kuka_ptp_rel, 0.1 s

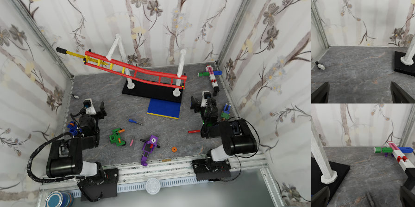R joints 0 86 13 64 1 0, 368 -310 128, 99 -2 -17, -2 -100 2, 97. L joints 2 85 17 59 -1 0, 381 319 144, 99 3 -17, 3 -100 -2, 88. Camera -129 -4 961, 50 -3 -86, -10 -99 -2

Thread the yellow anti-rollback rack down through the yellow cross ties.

L: PTP_REL {A1 1.03, A2 -1.22, A3 1.50, A4 -1.98, A5 1.54, A6 3.83}
L: GRIP(81.8)
